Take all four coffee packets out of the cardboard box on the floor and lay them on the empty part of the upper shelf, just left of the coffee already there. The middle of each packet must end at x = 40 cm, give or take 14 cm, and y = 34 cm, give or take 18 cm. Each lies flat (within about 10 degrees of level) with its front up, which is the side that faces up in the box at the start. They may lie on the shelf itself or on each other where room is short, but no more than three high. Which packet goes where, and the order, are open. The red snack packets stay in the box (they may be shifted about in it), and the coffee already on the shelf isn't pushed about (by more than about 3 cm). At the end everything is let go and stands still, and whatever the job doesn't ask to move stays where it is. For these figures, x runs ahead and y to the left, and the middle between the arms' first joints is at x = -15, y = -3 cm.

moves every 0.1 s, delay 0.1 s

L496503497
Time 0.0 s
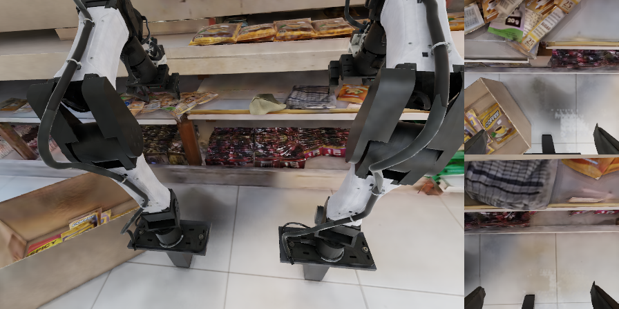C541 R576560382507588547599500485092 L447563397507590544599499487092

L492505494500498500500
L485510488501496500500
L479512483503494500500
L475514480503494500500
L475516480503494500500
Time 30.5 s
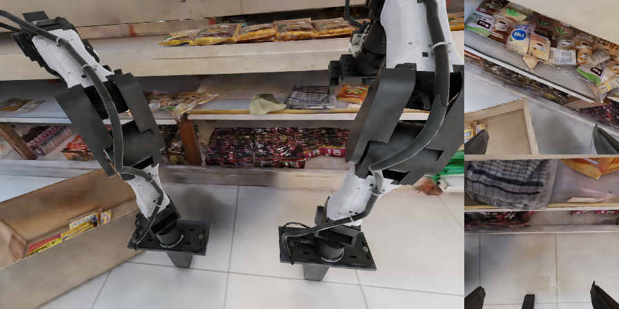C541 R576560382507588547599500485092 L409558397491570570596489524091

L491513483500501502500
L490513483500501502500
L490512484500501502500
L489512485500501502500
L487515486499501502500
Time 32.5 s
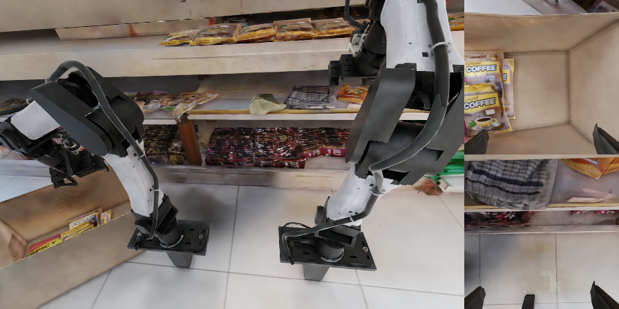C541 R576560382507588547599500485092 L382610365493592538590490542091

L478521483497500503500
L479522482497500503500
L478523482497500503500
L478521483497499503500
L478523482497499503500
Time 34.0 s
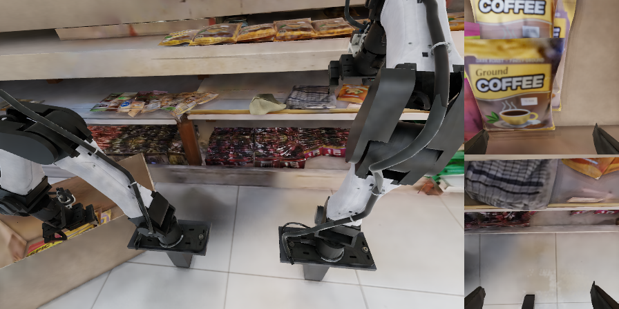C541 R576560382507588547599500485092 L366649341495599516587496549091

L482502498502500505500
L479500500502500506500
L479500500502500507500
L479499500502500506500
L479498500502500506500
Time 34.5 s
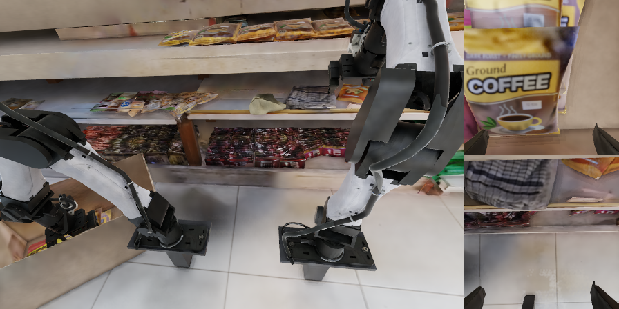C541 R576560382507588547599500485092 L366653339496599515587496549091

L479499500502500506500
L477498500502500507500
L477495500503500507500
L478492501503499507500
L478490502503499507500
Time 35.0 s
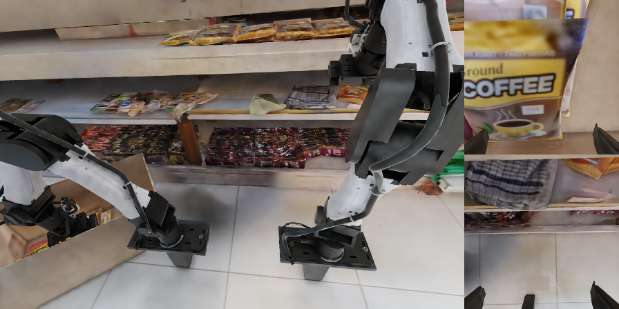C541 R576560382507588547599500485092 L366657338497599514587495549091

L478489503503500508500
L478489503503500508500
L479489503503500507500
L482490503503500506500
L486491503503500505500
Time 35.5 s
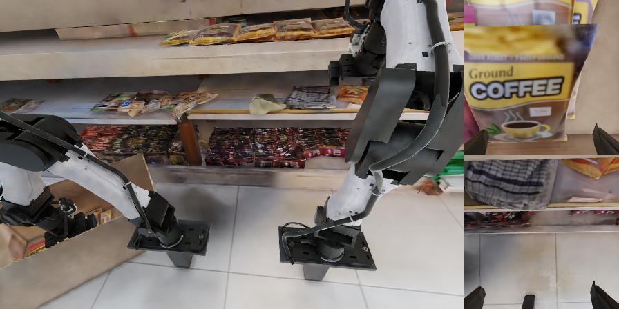C541 R576560382507588547599500485092 L363656338494599514587498550091

L492494503502500503500
L496495503
L496496502
L497496501
L498497501
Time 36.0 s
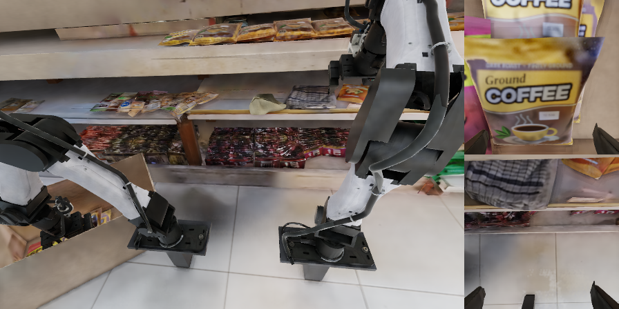C541 R576560382507588547599500485092 L361655339492598516587499550091

L498497500
L499497500
L499497500
L499498500
L499498500
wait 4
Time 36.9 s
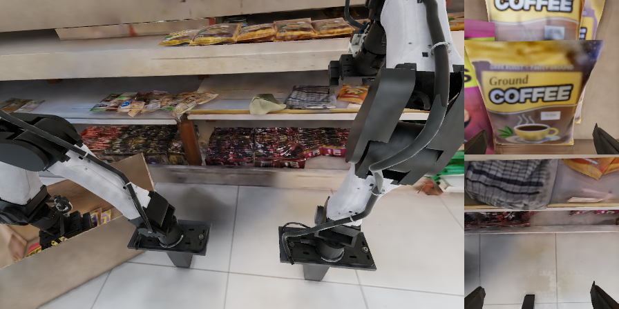C541 R576560382507588547599500485092 L360654339491598516587500550091

hold
L498504498
L496507495
L496511496
L498515496
L502523498500500497500
L505530499500500495500
L508528498500500494500
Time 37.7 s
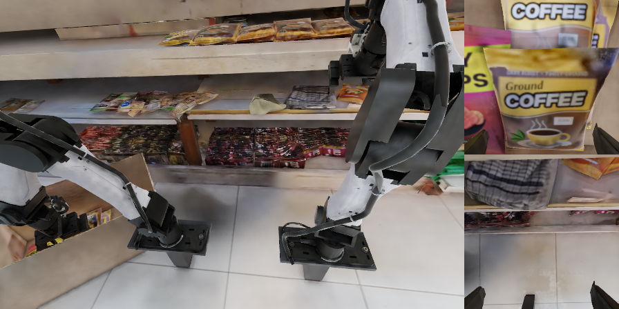C541 R576560382507588547599500485092 L357655339486598517587504550091

L509527499500500494500
L506525499500500496500
L507526499500499495500
L510524499500500495500
L510523499500500495500
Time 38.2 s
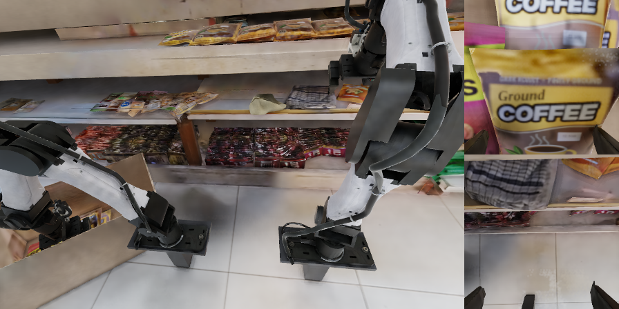C541 R576560382507588547599500485092 L356660339487598516587504550091

L510523499500500495500
L512526499500499494500
L513525499500499494500
L513522499500500494500
L513520499500500494500
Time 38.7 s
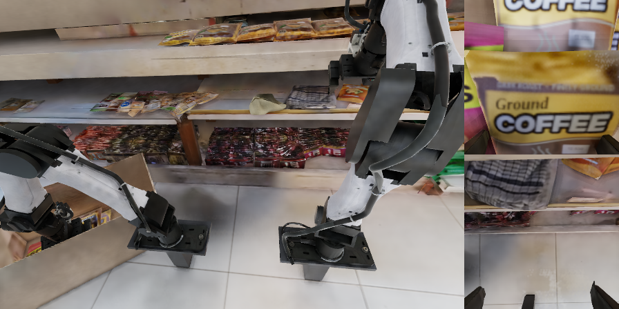C541 R576560382507588547599500485092 L355663339486598517587504550091

L513520499500500494500
L513519499500500494500
L513518499500499494500
L512517500500499494500
L512517500500500494500
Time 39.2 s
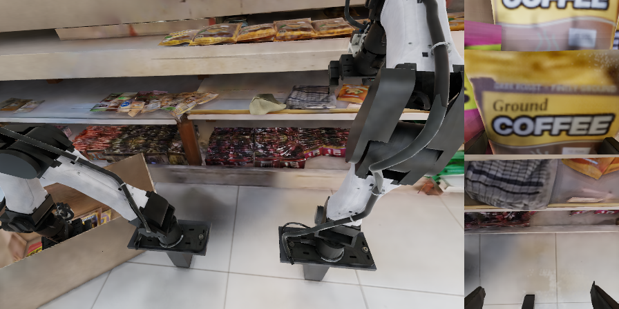C541 R576560382507588547599500485092 L356664339486598516587504550091

L510514500500500495500
L505507500
L502502500
hold
hold
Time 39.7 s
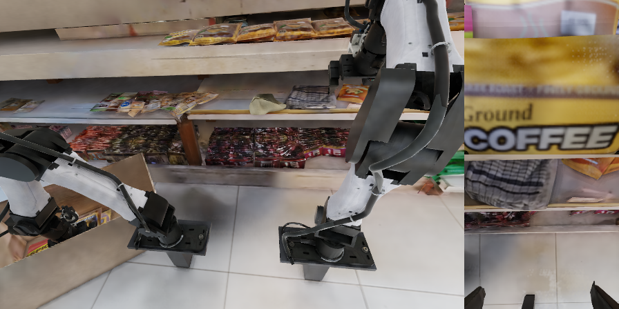C541 R576560382507588547599500485092 L358668338491598516587500550091

L501500500500500500494
L501500500500500500494
L501500500500500500488
L501500500500500500488
L501500500500500500488
L501500500500500500488
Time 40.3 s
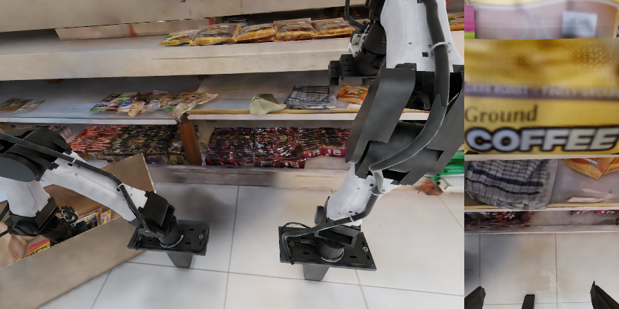C541 R576560382507588547599500485092 L358668338490598516587500550075

L501500500500500500488
L501500500500500500488
L501494500500500500488
L501489500500500500488
L502475503500500500494
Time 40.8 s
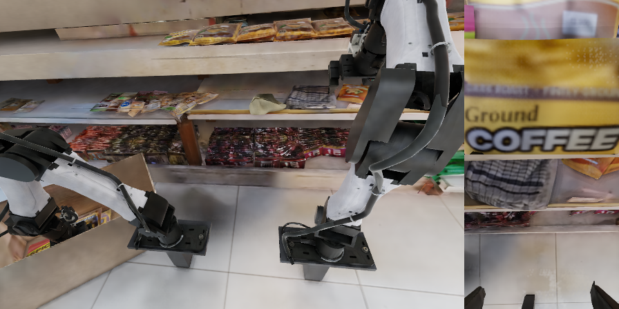C541 R576560382507588547599500485092 L358668338490598516587500550069

L502461506500500500494
L499443510500500503494
L491429514500499507504
L487443512500499508500
L485464507500499508500
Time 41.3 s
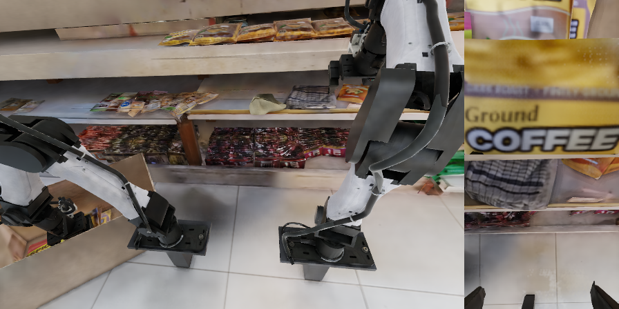C541 R576560382507588547599500485092 L363655340496599516587495549070

L486480503500499507500
L490484502500499505500
L491485502500499504500
L491485502500499504500
L490485502500499505500
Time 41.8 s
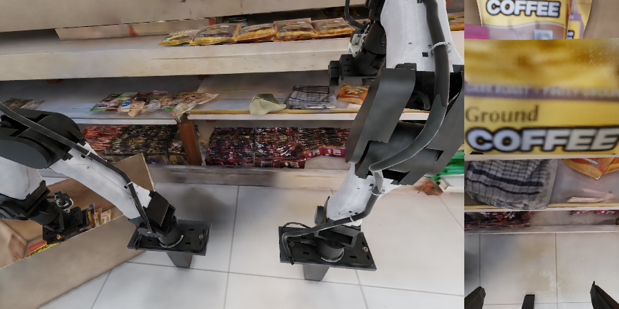C541 R576560382507588547599500485092 L362652341494598516587497550070

L490487502500500505500
L493491501500500503500
L497497500
hold
hold
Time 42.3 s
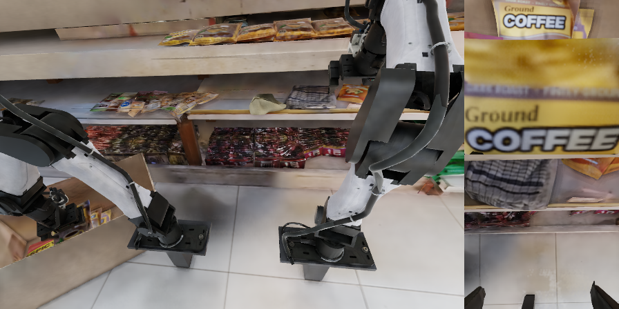C541 R576560382507588547599500485092 L360648342490598517586500550070

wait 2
L503497502500500500508
L505493505501501500500
L510482513502502500500
L514474519504503500500
L519465526506503501500
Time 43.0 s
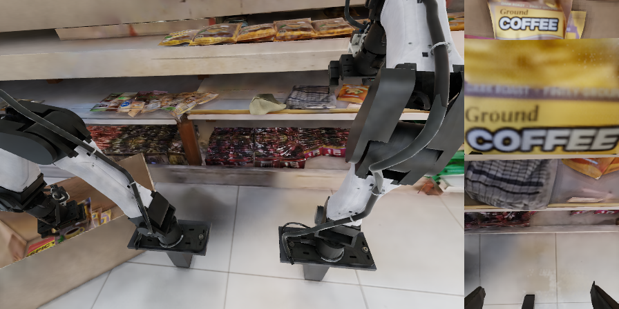C541 R576560382507588547599500485092 L361644344491598517587500549071

L524461530508504500500
L529459532509504499500
L532461532510504499508
L533462532510504499500
L534463531510504499500
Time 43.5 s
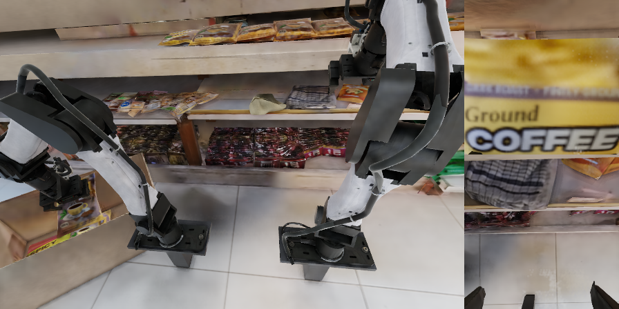C541 R576560382507588547599500485092 L369625355489596525590499543071

L535463531511505498500
L535463530511505498500
L533461530511505499500
L530458531511505501500
L528455532512505502500
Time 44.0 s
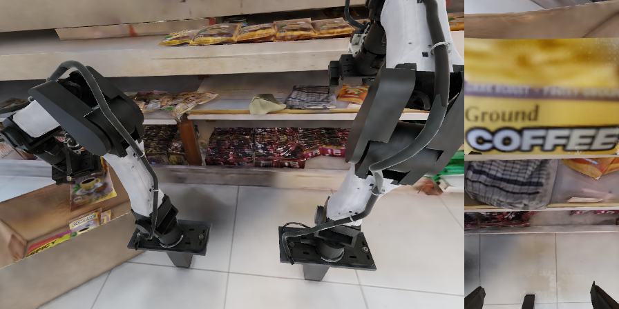C541 R576560382507588547599500485092 L384608366491593535594496535072

L527453531512505502500
L528454531513505501500
L528454530513505501500
L530454530513505500500
L531453529512506500500
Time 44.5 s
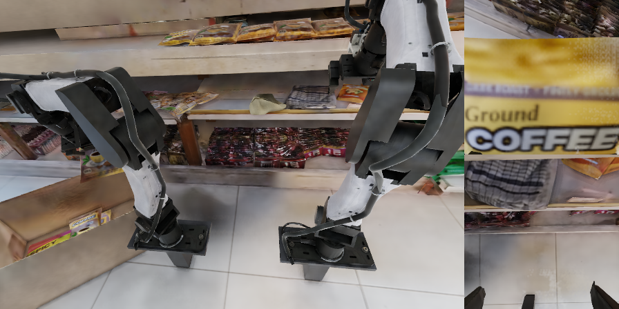C541 R576560382507588547599500485092 L396589377490588547596497526072

L531453529513506500500
L531454528513506500500
L531454527513506499500
L532454526512506499500
L532454526512507499500
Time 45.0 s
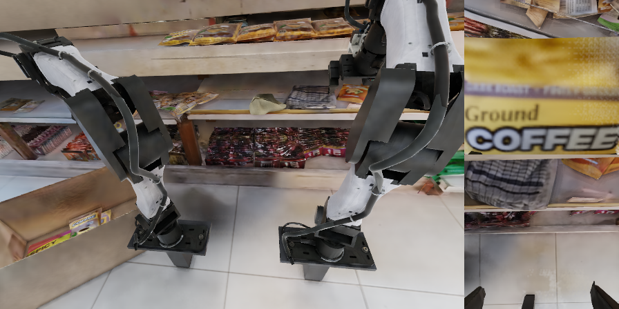C541 R576560382507588547599500485092 L410569387492579560599498516072

L533454525512507499500
L532454524512507498500
L532454523512507498500
L532455523512507498500
L531457524511507498500
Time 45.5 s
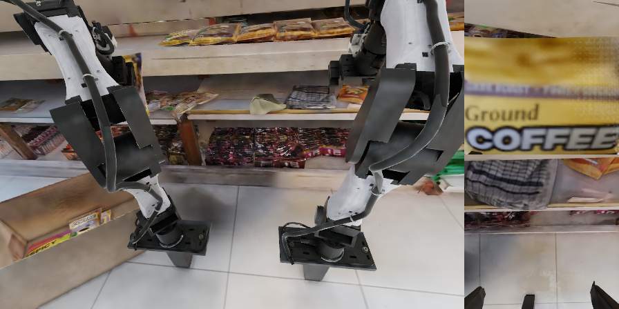C541 R576560382507588547599500485092 L424548396498568574600500504072

L530459525511506498500
L527460527510506498500
L525462528510505499500
L524461530510505499500
L522466532509504499500
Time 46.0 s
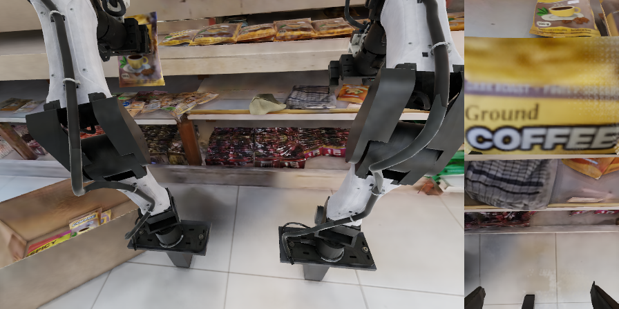C541 R576560382507588547599500485092 L440528403509553584599500490072

L519470536509502499500
L513482542506500499500
L509492546503499499500
L503503549
L500510551
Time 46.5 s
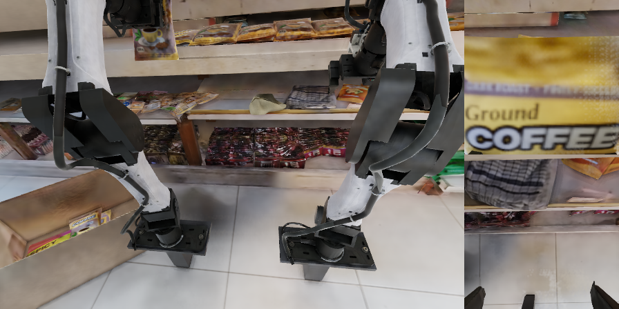C541 R576560382507588547599500485092 L451516414515543589599501483072

L499514549500497500500
L499515546
L499518543
L500523545
L501525551499499501500
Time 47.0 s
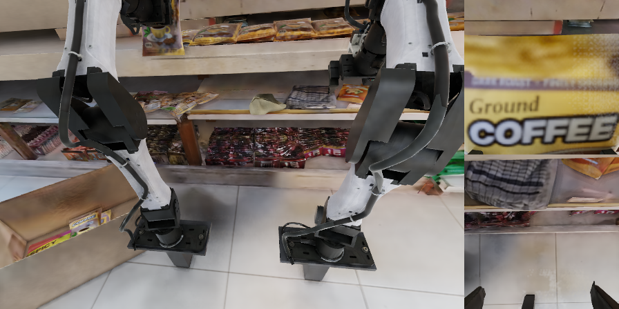C541 R576560382507588547599500485092 L452517427514540590599500485072

L502526552
L501525551497499501508
L500524546495499500500
L499520538496499500500
L498515532497498501500
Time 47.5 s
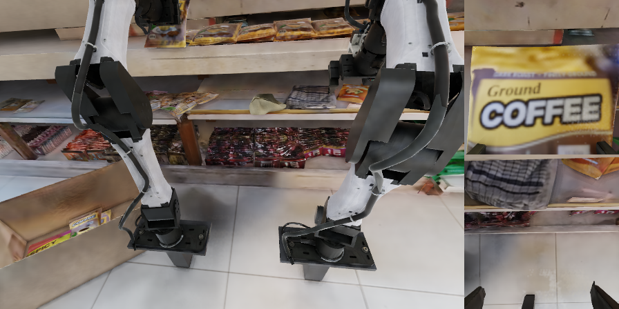C541 R576560382507588547599500485092 L454519440515538591599500483074

L498511526
L499509524
L498507522
L498506518
L498507518
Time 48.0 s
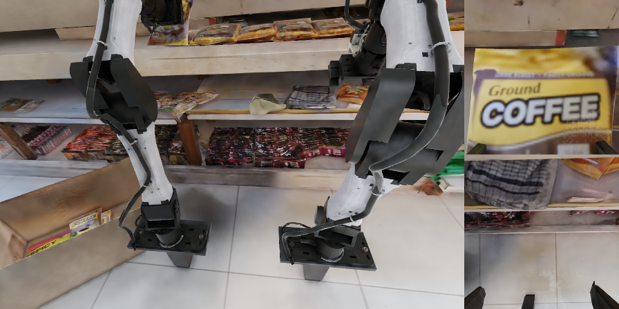C541 R576560382507588547599500485092 L455519446515540591599500484074

L498508519
L499509521
L498511519
L498512516
L498511513
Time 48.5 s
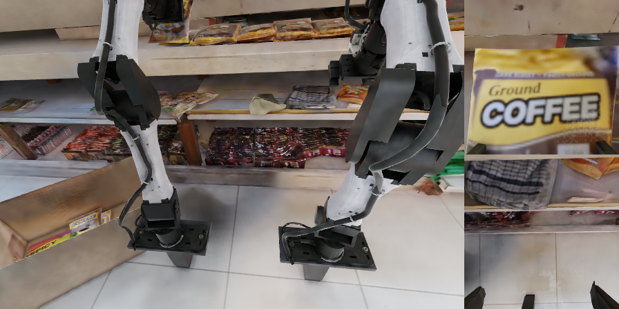C541 R576560382507588547599500485092 L455519448515539591599500484074

L498509512
L498509512
L498509511
L498506507
L499501503
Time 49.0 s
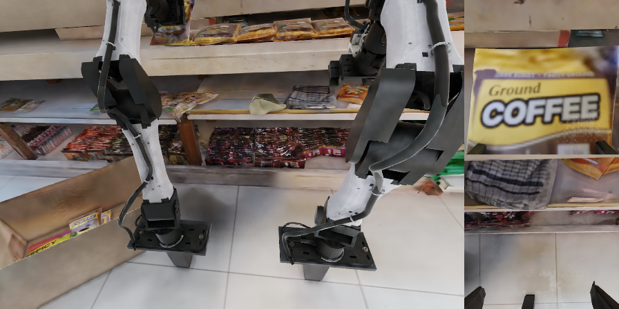C541 R576560382507588547599500485092 L455522451513541590599500485074

L500497500
L500497500
L500497500
L500497499
hold
hold
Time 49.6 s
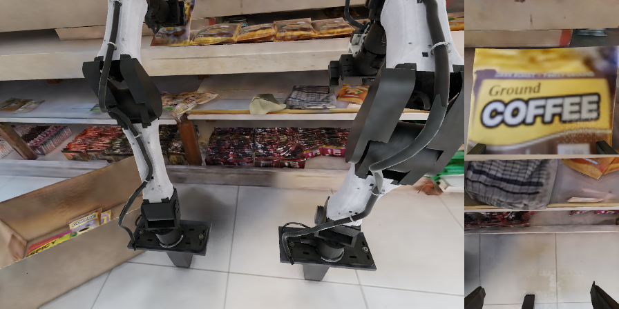C541 R576560382507588547599500485092 L455522452513541590599501485074

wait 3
L500498499501501500518
L500498499501501500518
L500500498500500500510
L500501498
L500498497500500500500
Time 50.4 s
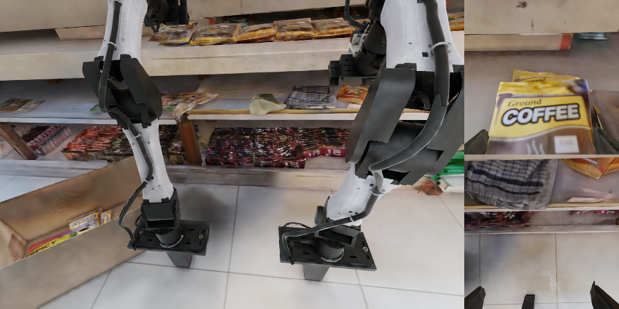C541 R576560382507588547599500485092 L454521452513540591599501486091

L500493496502500499500
L499484494507500499500
L499475491511500498500
L497472481511500497500
L496474475510501497500
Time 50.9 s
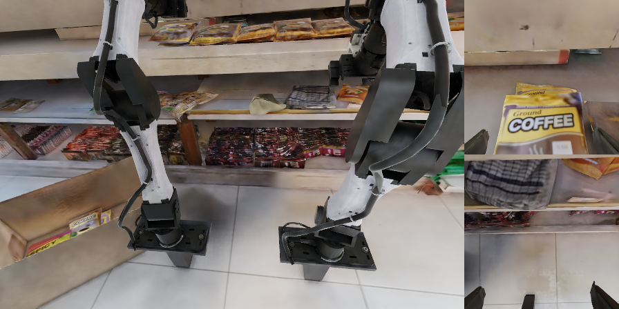C541 R576560382507588547599500485092 L454512450513529595599502486091

L491485470506501497500
L485495468502500497500
L487504478
L485514481496500497500
L481524481493499497500
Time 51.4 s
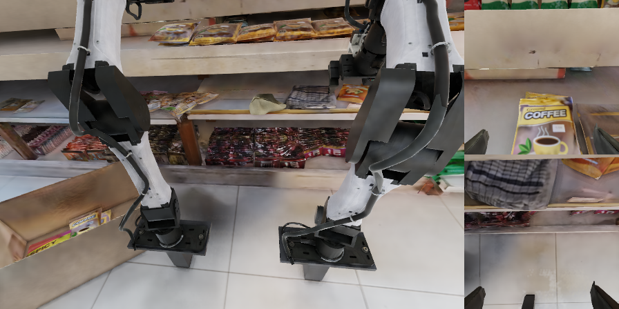C541 R576560382507588547599500485092 L450501436512516598599502487091

L479527483492499497500
L479528481492499497500
L478533480490499497500
L478537481489498497500
L478539483489498498500
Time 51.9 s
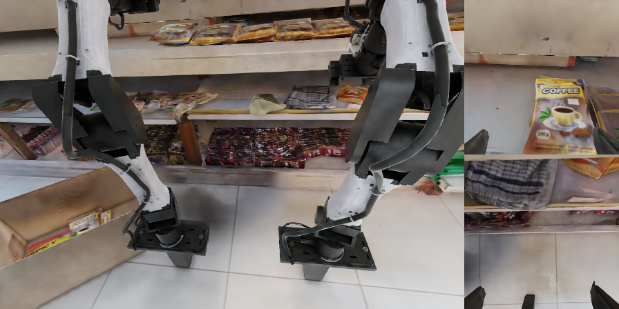C541 R576560382507588547599500485092 L440506425508521598600499492091

L477542483488498498500
L477542485489499498500
L478543486489499498500
L478545487489499498500
L479544487489499498500
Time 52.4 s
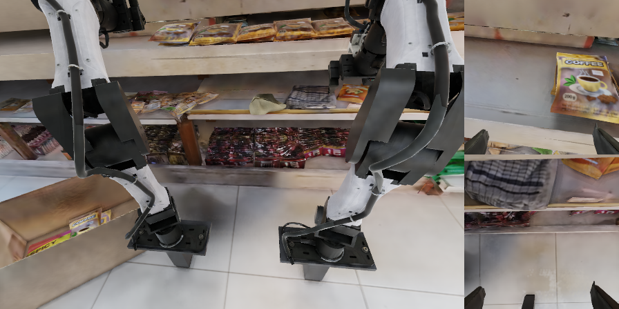C541 R576560382507588547599500485092 L430517417501530595600496500091

L479546488489499498500
L478547489489499498500
L479547490489499497500
L479548490489499497500
L479549490490499497500
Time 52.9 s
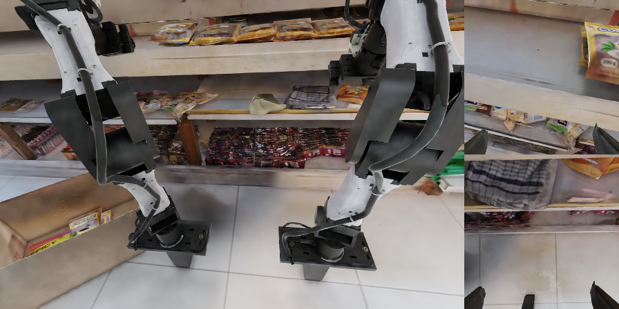C541 R576560382507588547599500485092 L419530411496539592600495507091

L480548490490499497500
L479547490491499497500
L478547489491499497500
L479545490492499497500
L480544490492499498500
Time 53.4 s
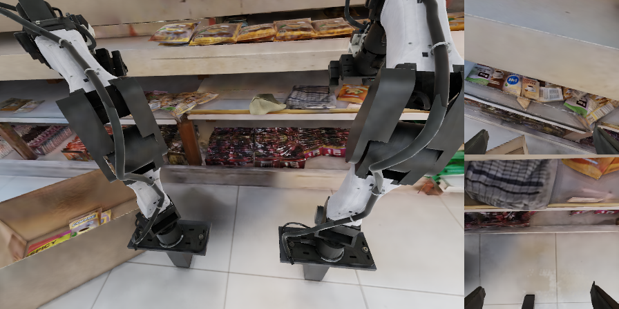C541 R576560382507588547599500485092 L410545406492549587599493514091

L479545490492499497500
L480545490492499497500
L479547490493499497500
L478550490493499496500
L479550489492499495500
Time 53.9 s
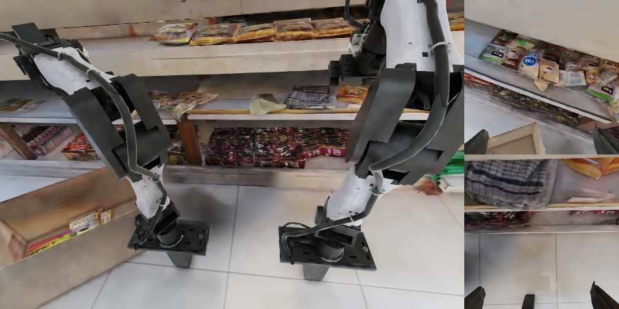C541 R576560382507588547599500485092 L401557401487555583598494520091

L479551489492499495500
L478552489492499495500
L479552489492499495500
L480553488492499495500
L480553487493499495500
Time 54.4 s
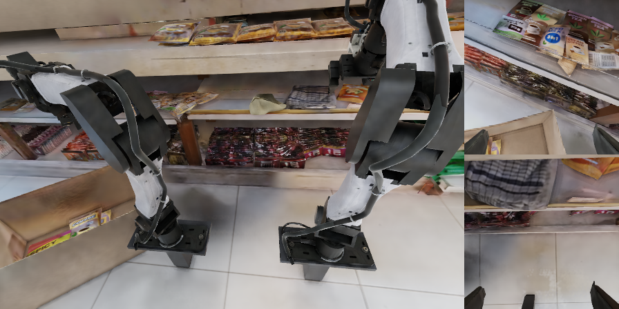C541 R576560382507588547599500485092 L391571396483561577596494526091

L481552487493499494500
L481553486493499494500
L482554485493499494500
L484553485493499494500
L484554485493499494500
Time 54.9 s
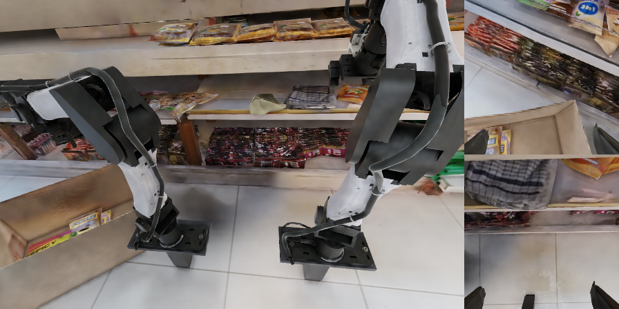C541 R576560382507588547599500485092 L381584390480566573595495531091

L484554484493499494500
L485554483493499494500
L486555481493498494500
L485555481493498494500
L487554480493498494500
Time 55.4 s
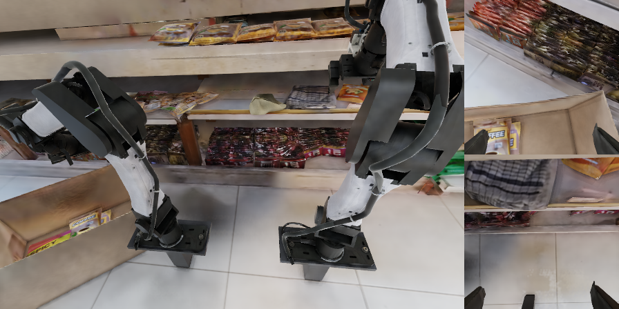C541 R576560382507588547599500485092 L372598385478570568593495535091

L488556480493497494500
L488557479493497494500
L490556479493497493500
L490557478492497493500
L491556478493497494500
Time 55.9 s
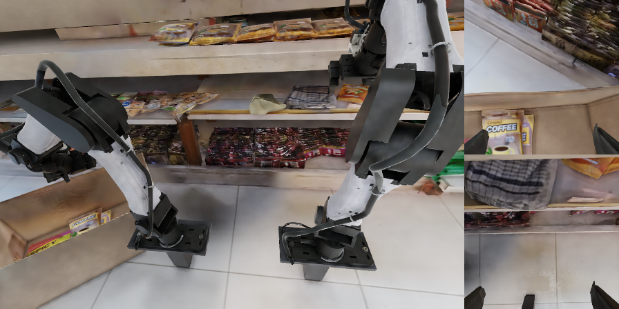C541 R576560382507588547599500485092 L363612379475573563591496541091

L492555478493497494500
L493556477493497493500
L493557477493497493500
L494555478494497494500
L493554478494497495500
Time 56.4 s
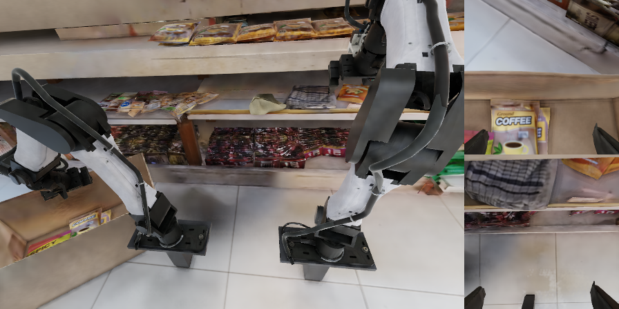C541 R576560382507588547599500485092 L355627373472577558589498546091

L493554477494497496500
L495553478494497495500
L497551480495498495500
L498546483496498496500
L498541486497499496500
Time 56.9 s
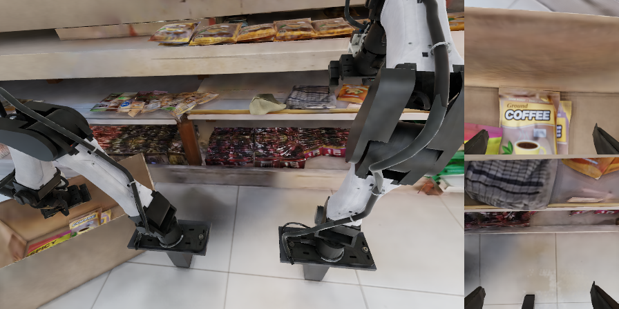C541 R576560382507588547599500485092 L349642366470580552587500550091

L499536488497499496500
L500528491497499497500
L500525492498500498500
L501524493498500498500
L503525493498500497500
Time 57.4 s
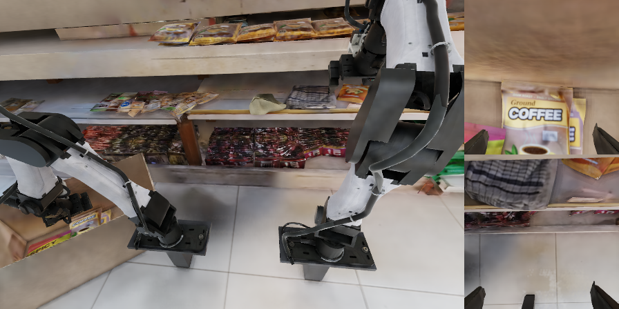C541 R576560382507588547599500485092 L346650364468580550586502551091

L505525494498500496500
L504524494499500496500
L503524493499500497500
L503524493499500497500
L505521495499500496500
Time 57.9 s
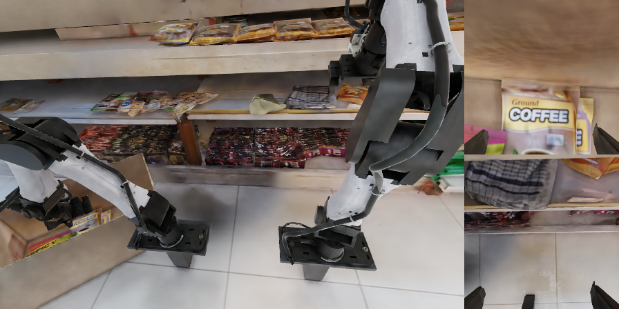C541 R576560382507588547599500485092 L345654363468581550586502552091

L506518496499500496500
L506515496499500497500
L506515496499500497500
L506515496499500496500
L507515496499500496500
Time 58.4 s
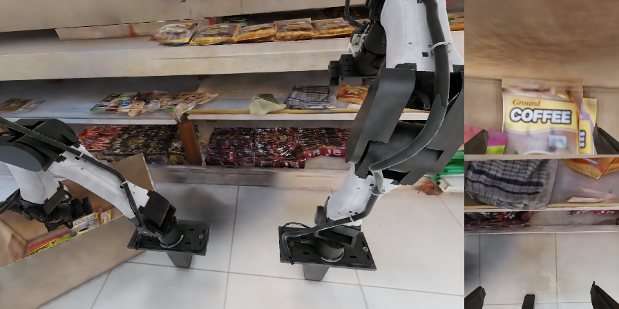C541 R576560382507588547599500485092 L345655363468581550585502552091

L506513496499500497500
L504508497
L503504498
L502502499
L502502499
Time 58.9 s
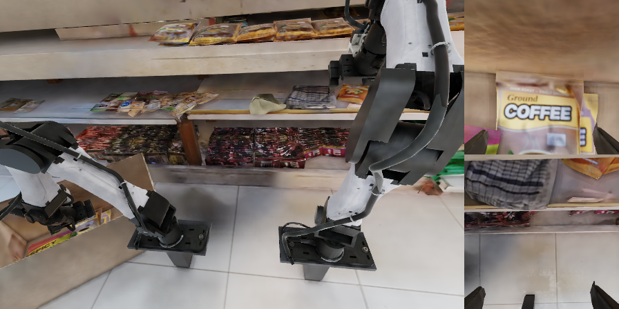C541 R576560382507588547599500485092 L346658362470582549585500552091

L502502500
L502502500
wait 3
L501504496
L501506492
L501509493
L500509496
L501508501
L502508502
